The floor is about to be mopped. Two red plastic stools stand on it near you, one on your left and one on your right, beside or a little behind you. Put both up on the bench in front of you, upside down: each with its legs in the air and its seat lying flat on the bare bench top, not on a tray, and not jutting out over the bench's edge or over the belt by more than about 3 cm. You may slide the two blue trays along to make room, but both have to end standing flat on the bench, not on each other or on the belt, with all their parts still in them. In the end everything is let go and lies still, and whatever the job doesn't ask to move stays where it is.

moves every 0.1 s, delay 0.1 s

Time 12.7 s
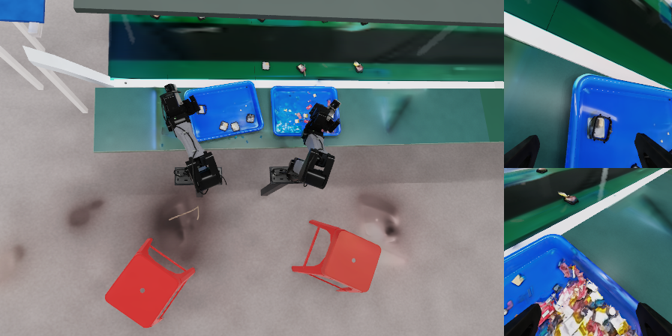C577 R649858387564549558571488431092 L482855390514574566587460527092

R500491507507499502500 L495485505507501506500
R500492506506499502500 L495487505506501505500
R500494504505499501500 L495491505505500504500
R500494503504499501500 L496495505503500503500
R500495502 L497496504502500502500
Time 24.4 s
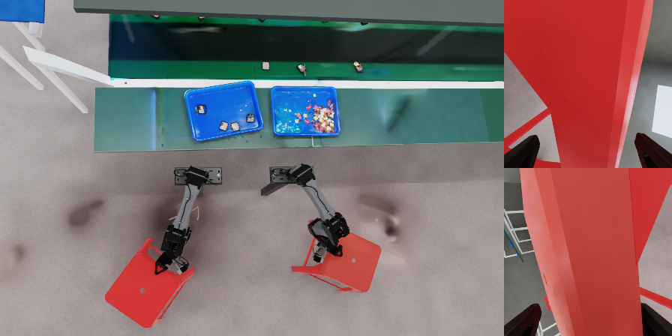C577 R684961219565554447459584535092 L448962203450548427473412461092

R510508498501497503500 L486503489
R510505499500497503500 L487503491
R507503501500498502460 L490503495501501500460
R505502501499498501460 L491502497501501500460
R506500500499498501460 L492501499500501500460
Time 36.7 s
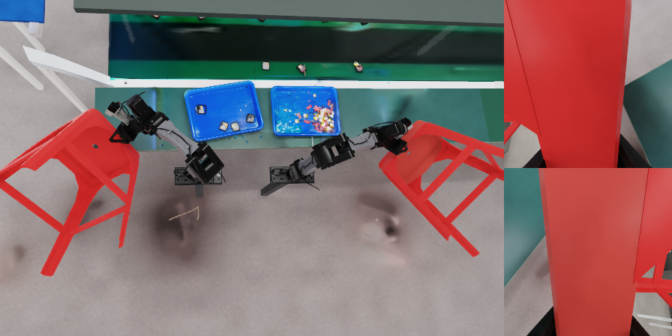C577 R719834342586550491533431435051 L414835344415547477517566573050

R505464517481499482490 L524478485459498506490
R505464520482498482490 L523476487460498507490
R505465519484499482490 L521475485461497509490
R505466523486498482490 L520475487461498510490
R505468526487497482490 L519474489462498512490
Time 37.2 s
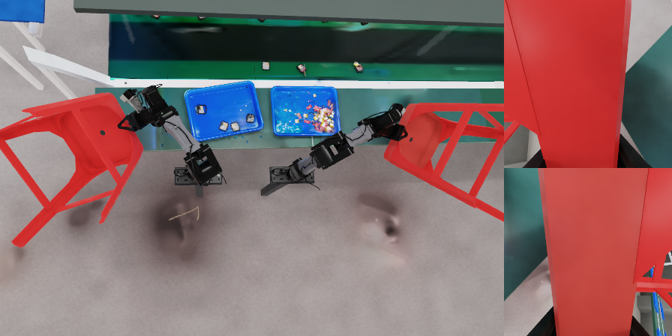C577 R717829356590543499538418456051 L422833356411543487529577557050

R506469525489498482490 L518474489463498513490
R506472529490497483490 L518475492463498514490
R506475532491496483490 L518477494464499514490
R508477532493496484490 L515479494465498515490
R510480531495497484490 L513483492466497515490
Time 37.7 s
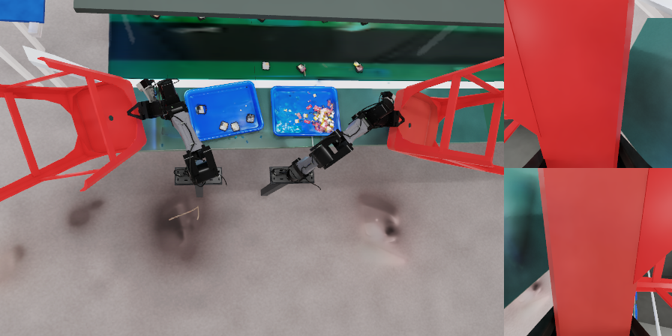C577 R712826371592537509539410479051 L431831369408539500536585539050

R512483529498498485490 L510485488468495516490
R514484526500499486490 L507484484470493517490
R515484522503501486490 L503481482473491518490
R517481516506503487490 L498478477477489519490
R518479516508503486490 L495476476479488520490
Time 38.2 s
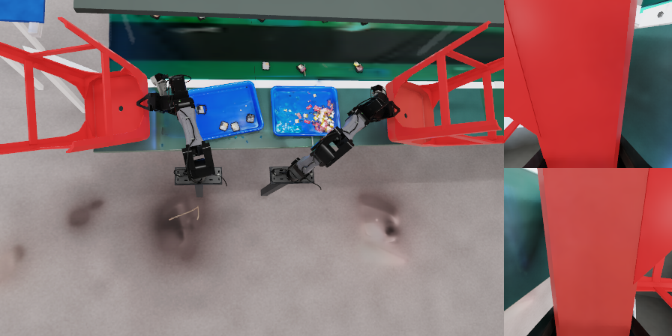C577 R708828380592537516538407498051 L439833377409541509542588520050

R518476516510504486490 L495476475481487520490
R518475517512504486490 L495476476482487520490
R518474518513503486490 L495477477482488521490
R518473519513503486490 L494477477483488521490
R518472519513503486490 L494477477483488521490
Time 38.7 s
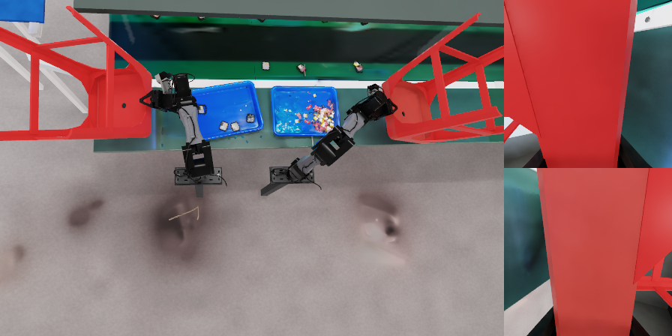C577 R707830382591538518538407505051 L442833380410542512543589514050

R519471518514503486490 L492477476484487521490
R519469517515504486490 L491477474485486521490
R520468515517505486490 L489477473486485521490
R521468513518505486490 L488476472486484521490
R521468512518506486490 L487476472487484521490
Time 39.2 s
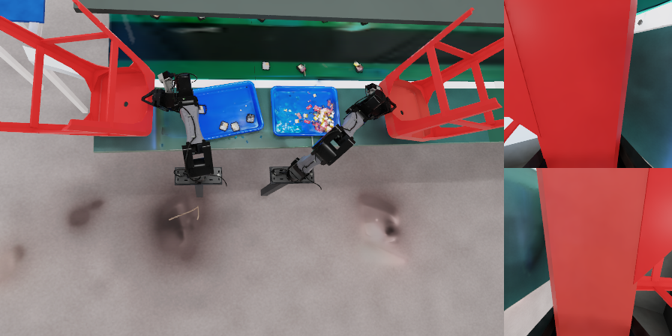C577 R707831384590538519537408509051 L443833381410542514543590510050

R521468512518506486490 L487476472487484521490
R519469511518506486490 L488475471488484521490
R515467507517505486490 L489474470489485520490
R513465505517505486490 L489473471491486520490
R512461504516504485490 L490474473492488519490
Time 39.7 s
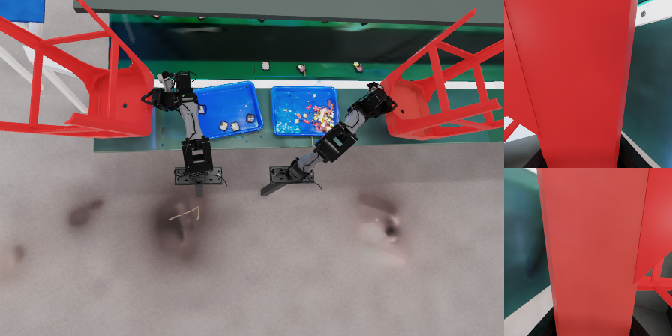C577 R709833386590539518538408507051 L442834380409541509541591507050

R511459504515503484490 L491476475492489518490
R511459505514502484490 L492478478493490516490
R510460507513501484490 L493480481494491515490
R510461508513500485490 L493480484495492514490
R509462509513499485490 L493480487496493514490
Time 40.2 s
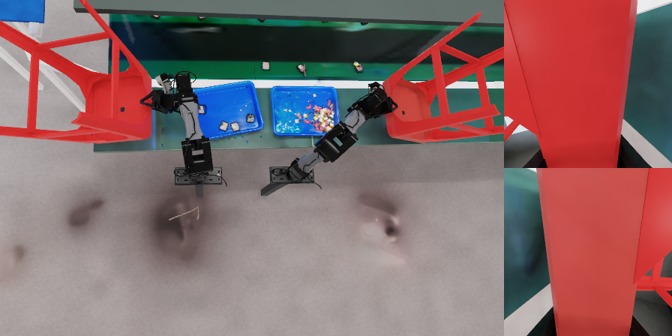C577 R710832385591538515538407503051 L442833377407537504537593504050

R509463509513499485490 L493480488497493514490
R509463509512499485490 L493479489498493514490
R509463509512499486490 L493479489498493514490
R509464508512499486490 L493479489498493514490
R509464508512499486490 L493479489498493514490
R508478514513498485490 L494493494498494515490
R508492519513497485490 L494507499498494515490
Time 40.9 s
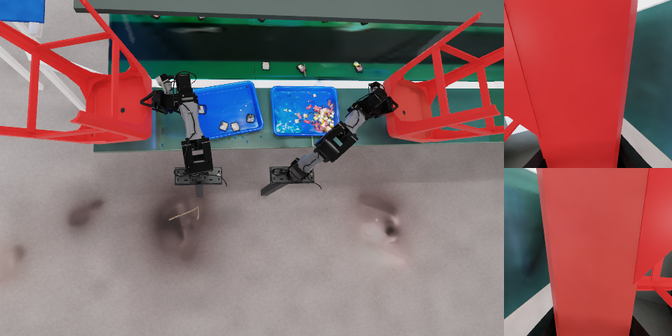C577 R710832385592537515537407503051 L442833377407537504537593504050

R507493519513498485490 L494509499498494515490
R502505517512498486490 L496519496497494515490
R497515514511498487490 L497525493497494515490
R497509509511499488490 L496516491498494515490
R497513505509500489490 L497516490498494516490
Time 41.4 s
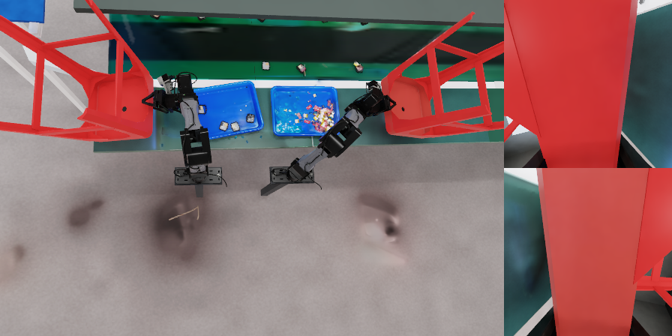C577 R712838390593533518533406501051 L442841381407536504536593503050

R496516502508501489490 L497514490500494516490
R494519499507501490490 L499517490500495515490
R491522497505500491490 L501519489499495513490
R492511497505500491490 L500511486498495512490
R491513496503500492490 L501511486499496511490
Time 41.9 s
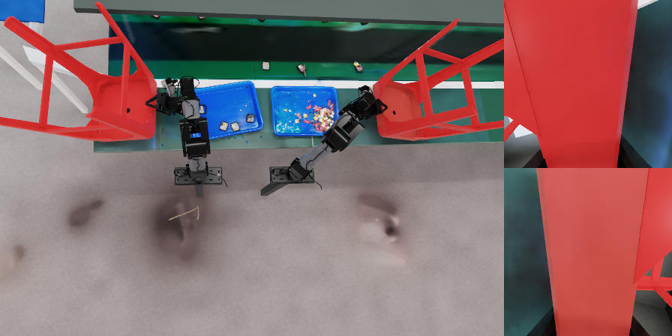C577 R710853392592534518534406504051 L443853383406534505534594499050

R488523495500499495490 L502517486500497508490
R490527495500499501490 L500520486500497502490
R492531495500499508490 L497522486500497496490
R494535494499499514490 L495524485500497490490
R496541495499498520490 L495529486500498485490
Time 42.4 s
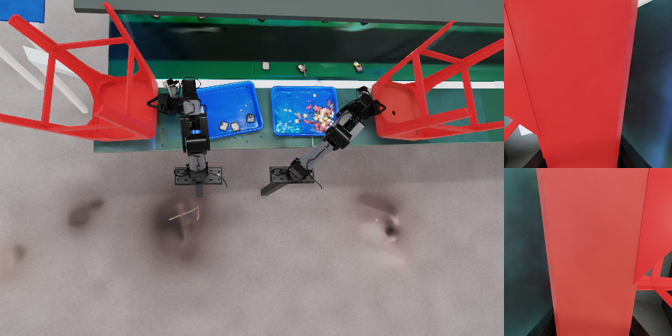C577 R710855392593531518531405503051 L444855384405531505531595499050

R494542496498497519490 L494533486500498481490
R490544494498497518490 L494538487500498476490
R485547493498496516540 L499539488501500477540
R484547493498496516540 L504540489501501477540
R483549492497496516535 L509541490500503478535
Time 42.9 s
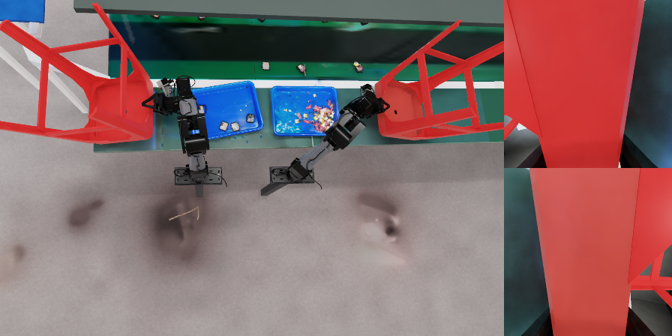C577 R713852394593532518533405500073 L439854382405532500532595503072

R480558489494496519500 L513544492497505478505
R480557489493496518500 L511539490497504481500
R480556489491496517500 L511539490496504482500
R480553490490496516500 L511537490496504483500
R483544491489497514500 L511534491495504484500
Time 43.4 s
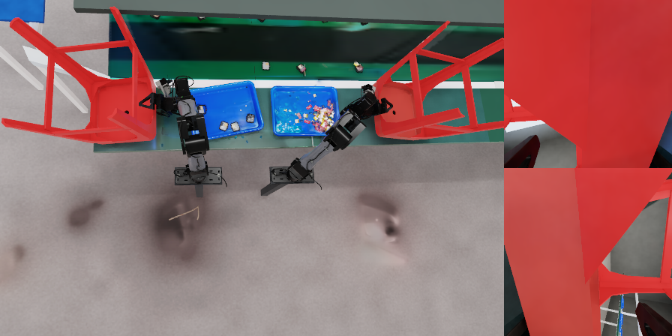C577 R712855393592535520537407495092 L439857382408538502538592506092

R488533494491498510500 L510528493495504486500
R493521496494499506500 L508521498497504489500
R497510498496500503500 L506513502499503492500
L504508503500502495500
R502494501 L503504503500502497500
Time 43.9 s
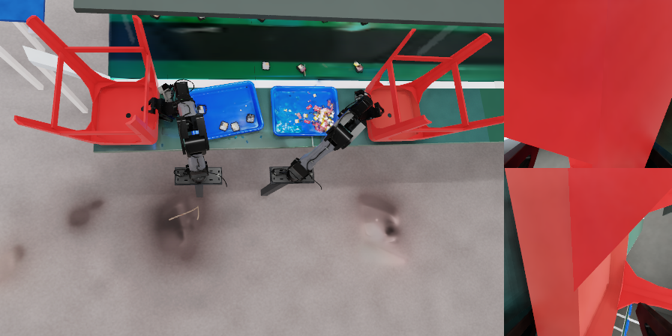C577 R707867391586548519548412504092 L442864379412548502548588501092

R503492501500500497500 L501502503
R501496502501500497500 L504504503
R498500502501500497500 L506508503500502501500
R490501501501499497500 L513507503500504501500
R484501500501498497500 L518507502500505501500
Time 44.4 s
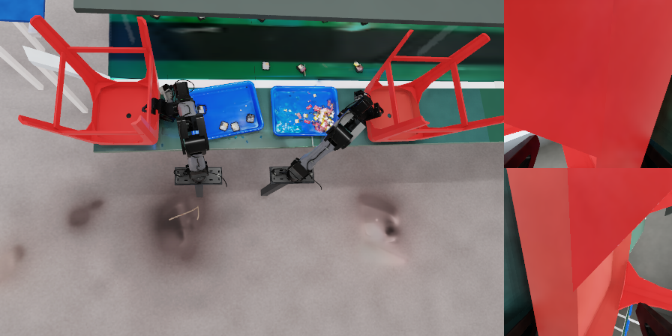C577 R707867390585549519549413505092 L443866379414551503551586501092

R477499500500497497500 L525503503500506502500
R473494502501496497500 L527499504501507503500
R469489501500495499500 L526489503502506504500
R468485499499495500500 L527486499501506502500
R469479497498496501500 L526478496499506501500
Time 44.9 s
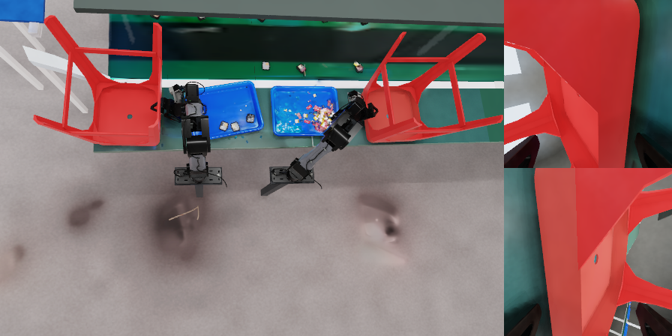C577 R699866391586545524545411504092 L452866382414550512550587498092

R468478495497496502500 L526474494498506500500
R467480493494496504500 L526468495497505500500
R465484491492495506500 L526463498498505500500
R472501490491497507500 L518473499498504501500
R480516489490498508500 L510486495497502501500
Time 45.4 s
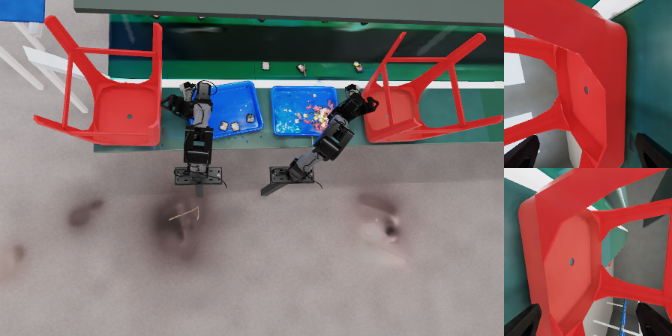C577 R691847393587537532539408500092 L462855383416550520550587495092

R486529488488500509500 L504496493496500501500
R487532488488500509500 L503498496497500501500
R488528489490500508500 L504497499
R489526490491500507500 L504497501
R490522492492500506500 L503497502
